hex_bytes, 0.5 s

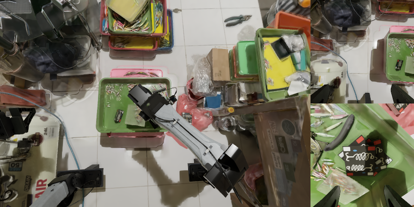R 9 659 63, 1 100 -1, 59 -1 -81, 69. L -389 412 45, -4 87 50, 100 1 6, 92. Camera 726, 3 98 17, 100 -3 0

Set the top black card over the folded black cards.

7F67E188E800800800432800800800800800800000
